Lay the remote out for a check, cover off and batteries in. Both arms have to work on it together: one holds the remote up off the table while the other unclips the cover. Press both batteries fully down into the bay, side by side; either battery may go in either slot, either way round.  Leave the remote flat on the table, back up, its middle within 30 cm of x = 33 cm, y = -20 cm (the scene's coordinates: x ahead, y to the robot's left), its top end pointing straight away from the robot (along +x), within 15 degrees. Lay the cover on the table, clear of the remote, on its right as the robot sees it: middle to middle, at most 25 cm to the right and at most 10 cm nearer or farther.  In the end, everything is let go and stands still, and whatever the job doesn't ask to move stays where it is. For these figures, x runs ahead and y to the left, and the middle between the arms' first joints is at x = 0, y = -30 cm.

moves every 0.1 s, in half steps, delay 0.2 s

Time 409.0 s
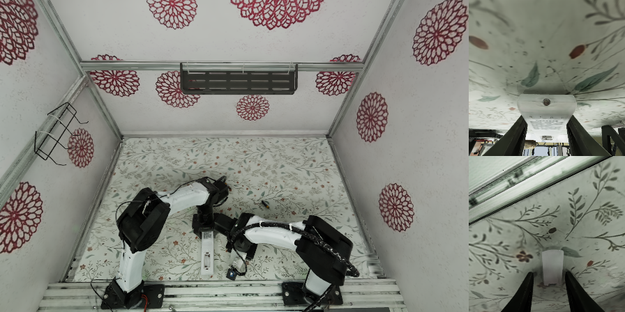C551 R514724313501600498407502537043 L480725329501594465600501505049

R496454502502590502500 L500506504
R504478498500628498500 L500506504
R500484500500646498500 L500506504
R496484502502656500500 L500508504
R492484505504660502500 L500508504
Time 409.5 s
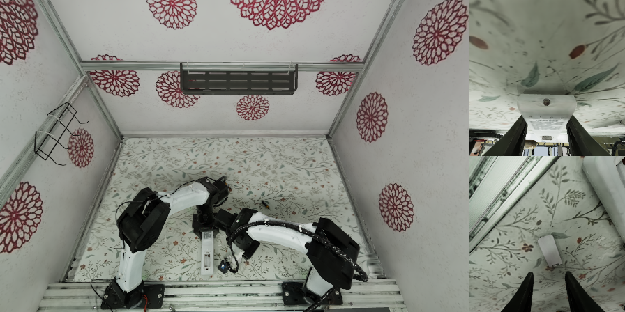C551 R513717313500600499435501576043 L480725329501594465600501505049

R506482530502628506500 L500506504
R522482557501594512500 L500506504
R535482576499566516500 L500506504
R531482580497548518496 L500506504
R521484579497536520500 L500508504
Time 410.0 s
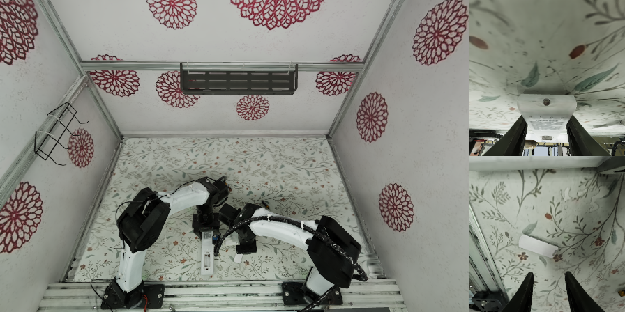C551 R518717320499600498506502600043 L480725329501594465600501505049

R513484579497530522500 L500506504
R500484588497528522500 L500506504
R490484597497526522500 L500506504
R485484599497524522500 L500506504
R478484598495522522495 L500506504
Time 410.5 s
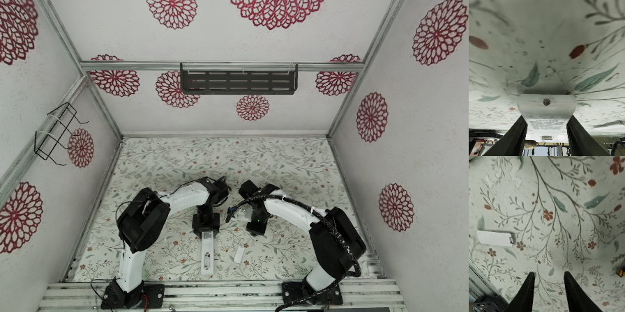C551 R526716336490599495533508594040 L480725329501594465600501505049

R474484596495524520495 L500508504
R470484594493524520500 L500506504
R464486589489526519500 L500508504
R458486585487530519500 L500506504
R453486583487530517500 L500506504
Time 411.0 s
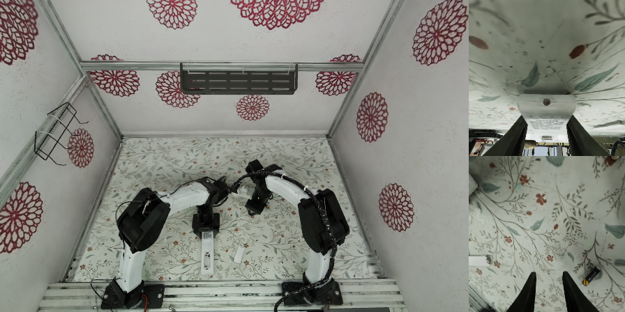C551 R524716356479598494548516586036 L480725329501594465600501505049

R447484576485532517500 L500506504
R443484574483532517500 L500508504
R444484566483532517500 L500506504
R459488545487524513500 L500506504
R464488532487522511500 L500506504
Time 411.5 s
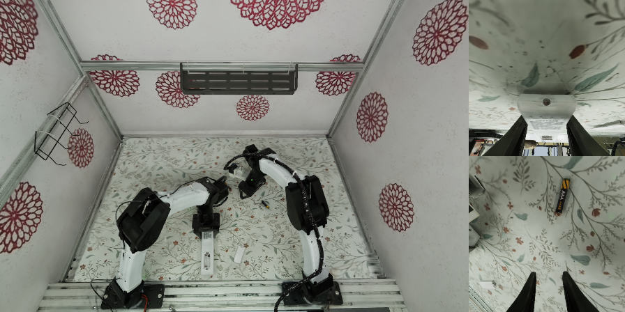C551 R515715373469595491562527574036 L480725329501594465600501505049

R464486528489518509500 L500506504
R462486533491518511500 L500506504
R464488528491514511500 L500506504
R469490518491512509500 L500506504
R471490516493510509500 L500506504
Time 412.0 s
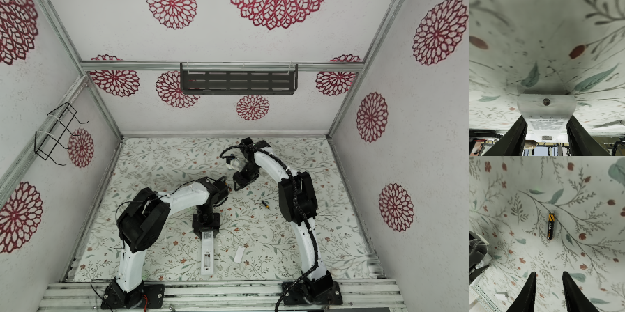C551 R509715380465593489569534564036 L480725329501594465600501505049

R475490514494508506500 L500506504
R475490514496506506500 L500506504
R473490516497506508500 L500508504
R475490516497506508500 L500506504
R479492511496504506500 L500506504
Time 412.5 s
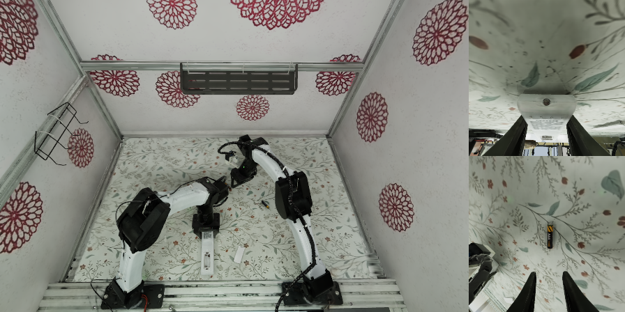C551 R507715383462592488572537559036 L480725329501594465600501505049

R482492505498502506500 L500508504
R484492501 L500506504
R484490501 L500506504
R484490503 L500506504
R486492503 L500508504
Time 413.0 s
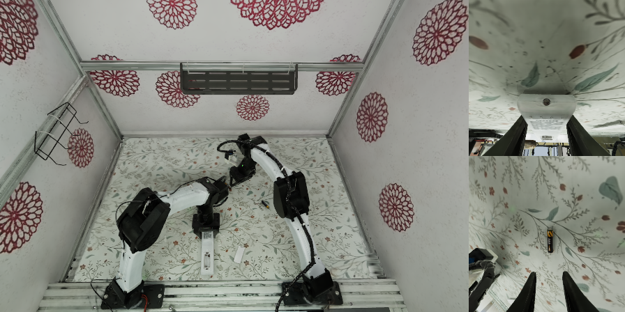C551 R506715384462591487573538556036 L480725329501594465600501505049

R488492505 L500506504
R492496505 L500506504
R494498504 L500506504
R496500502 L500508504
L500506504
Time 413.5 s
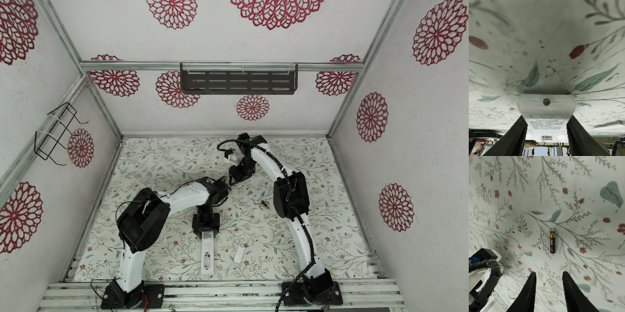C551 R505713384459591488572540556036 L480725329501594465600501505049

L500506504
L500506504
R492516503 L500506504
R486528505 L500506504
R482536505 L500506504
R484532503 L500506504
R490526501 L500506504
R494524500 L500506504
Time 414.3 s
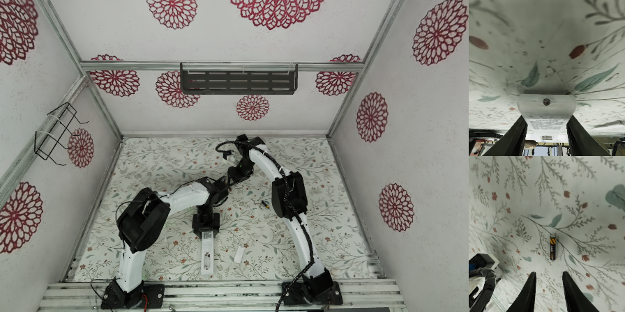C551 R503717385459590487572540557036 L480725329501594465600501505049

R498526498 L500506504
R500524496 L500506504
R500526494498498498495 L500508504
R500528494498498498495 L500506504
R501528492 L500506504
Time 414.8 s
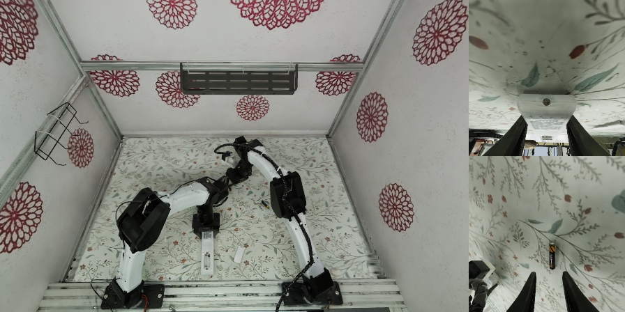C551 R501720386459590489572540557034 L480725329501594465600501505049

R501524492 L500508504
R501518492 L500506504
R502514494 L500506504
R503514492 L500506504
R503514492 L500506504
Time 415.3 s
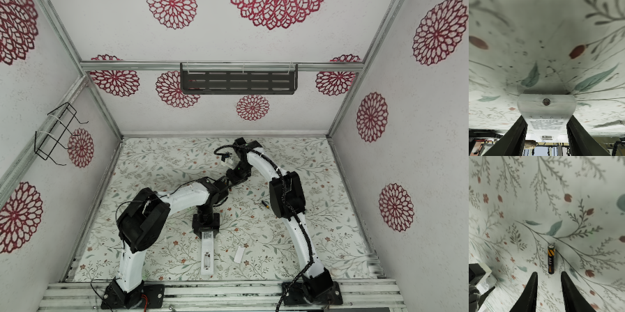C551 R501721386459590488572540557032 L480725329501594465600501505049

R504510494 L500506504
L500506504
L500506504
L500506504
L500506504
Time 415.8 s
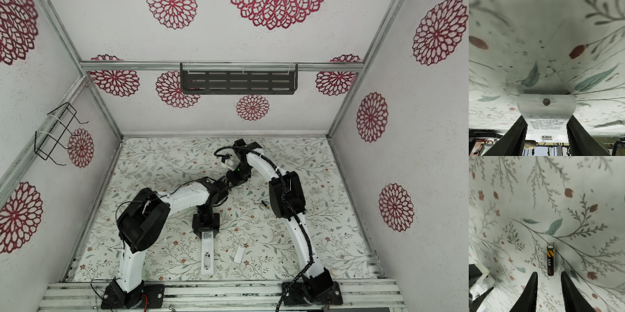C551 R501723385459590487572540557032 L480725329501594465600501505049

L500506504
L500506504
L500508504
R500502496502500500493 L500506504
R501502492502500500493 L500506504
R500504494 L500508504
R500502498 L500506504
R500506498 L500506504
R500512498 L500506504
R500512498 L500506504
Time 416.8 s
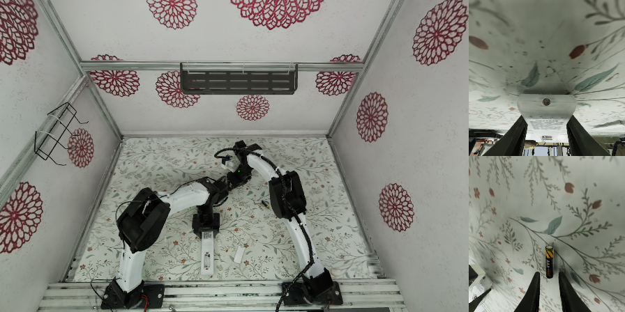C551 R502725384459590488572540557025 L480725329501594465600501505049

R500510498 L500506504
R500510498500500498475 L500508504
R500512496498500498475 L500508504
R500508498500500498491 L500506504
R500506498500500498492 L500506504
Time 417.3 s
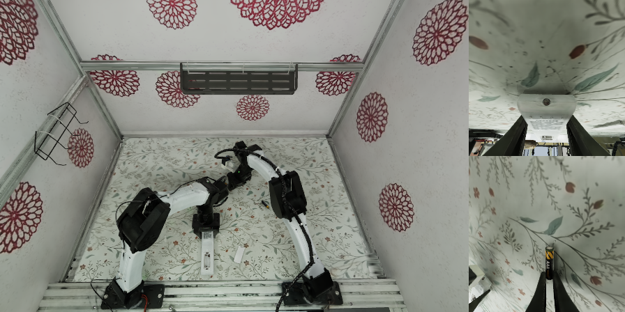C551 R501725384458590488571541557009 L480725329501594465600501505049

R500508498500500498492 L500506504
R506470496 L500506504
R511434491 L500506504
R527424480508486497492 L500506504
R542414473516472499492 L500506504
R554418468528460502492 L500506504
R564424466534454504492 L500506504
R568438471538452505492 L500506504
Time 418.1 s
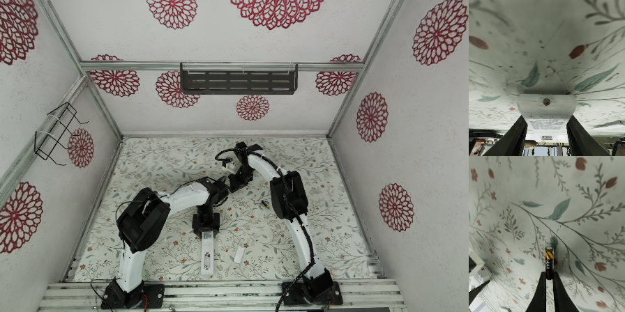C551 R505722378463591484567539564009 L480725329501594465600501505049

R565450482542450505492 L500506504
R559458484542448505492 L500506504
R551458485542446505492 L500506504
R545458483542446505492 L500506504
R543458483540446505492 L500506504
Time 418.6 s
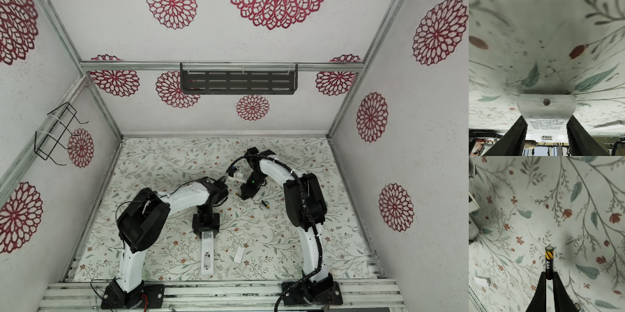C551 R518719367467593486545528585009 L480725329501594465600501505049

R537460482540446503492 L500506504
R533462482538446501492 L500506504
R527464478538446501492 L500506504
R521466479536446502492 L500506504
R512466475536448500492 L500506504
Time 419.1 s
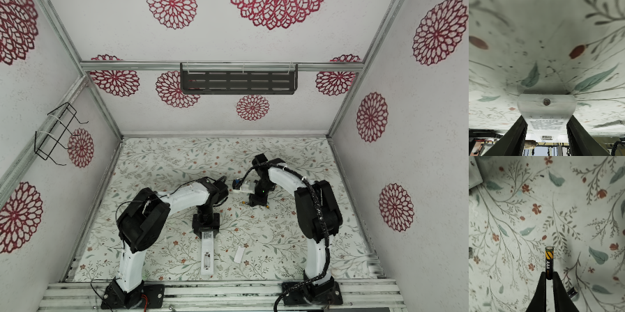C551 R525718359470595492515513598009 L480725329501594465600501505049

R506468476534448500492 L500506504
R496470472534446498492 L500506504
R490470473532446498492 L500506504
R486472473532446496492 L500506504
R484472473530448496492 L500506504
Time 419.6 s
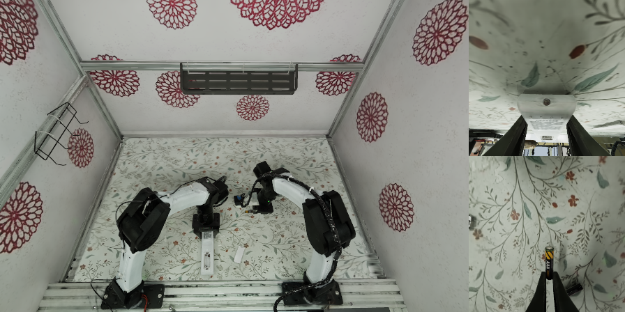C551 R526718351473596497483499599009 L480725329501594465600501505049

R480474473530448496492 L500506504
R476474472530450496492 L500506504
R474474472528450494492 L500506504
R470474472528450494492 L500506504
R470474474528450494492 L500506504
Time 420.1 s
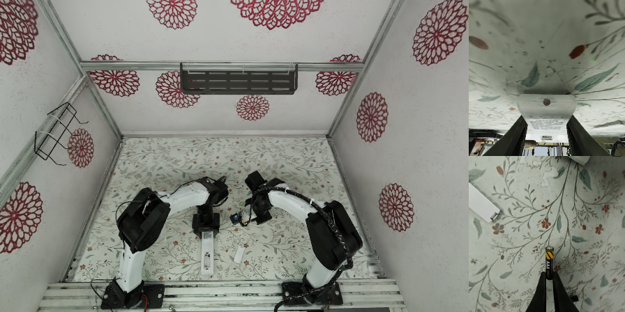C551 R522717341477597501451488586009 L480725329501594465600501505049

R470476472526452494492 L500506504
R470476472526452492492 L500506504
R468476472524452492492 L500506504
R468476472524452492492 L500506504
R468476472524452492492 L500506504
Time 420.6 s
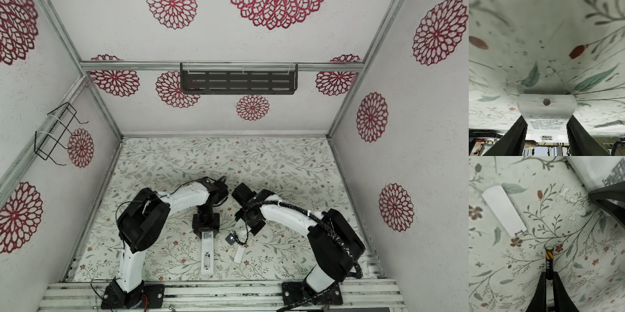C551 R514717333482598505425483564009 L480725329501594465600501505049

R468476472522452493492 L500506504
R468476472522452493492 L500506504
R468476472522452493492 L500506504
R468476474521452491492 L500506504
R466474474519452491492 L500506504
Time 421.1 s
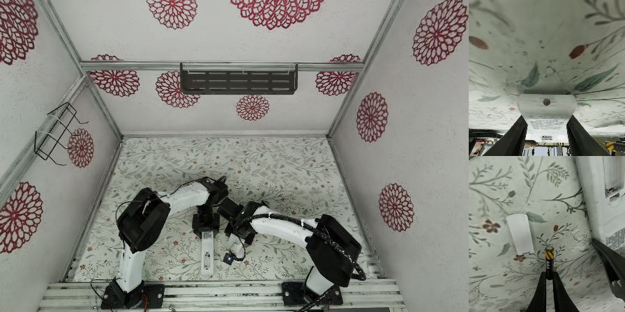C551 R507717324486599509407484534009 L480725329501594465600501505049

R464474476519452491492 L500506504
R457474481517452489492 L500506504
R451478483517452487492 L500506504
R439480492513466491492 L500506504
R436480500510482495492 L500506504
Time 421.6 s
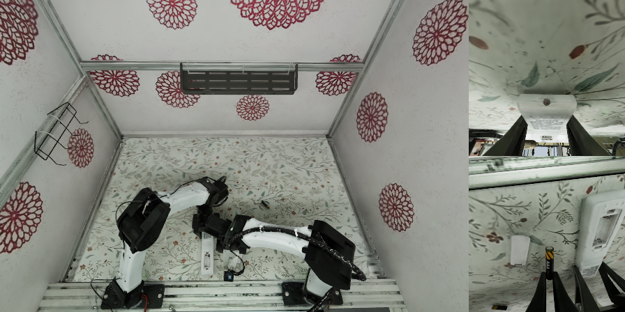C551 R498717315489599513401488501009 L480725329501594465600501505049

R444480508508494497492 L500506504
R451478511506498500492 L500506504
R461478511 L500506504
R467478510 L500506504
R471480510 L500506504
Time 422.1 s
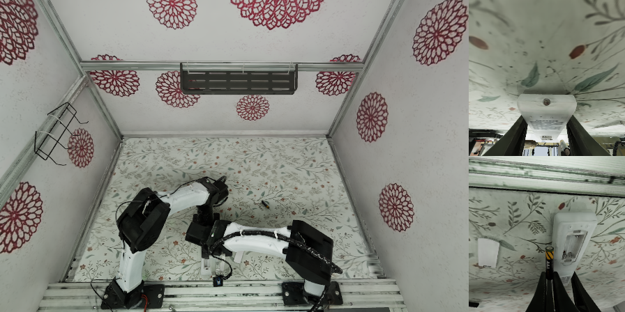C551 R487717313489598514401491491009 L480725329501594465600501505049

R477480510 L500506504
R479480509504504500492 L500506504
R481478509504504500492 L500506504
R481478509504504500492 L500506504
R481478511504506500492 L500506504
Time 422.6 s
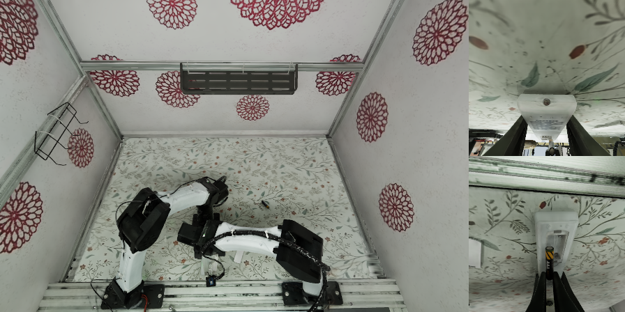C551 R482717313490598514401491490009 L480725329501594465600501505049

R487480511504506500492 L500506504
R493480511504506500492 L500506504
R497480510 L500506504
R497480510 L500506504
R497480510 L500506504
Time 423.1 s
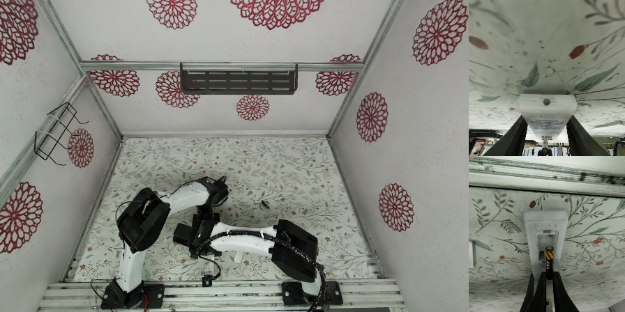C551 R480717313490598514401491491009 L480725329501594465600501505049

R497480510 L500506504
R497482508 L500506504
R500488506 L500506504
R502494504 L500506504
R502496504 L500506504
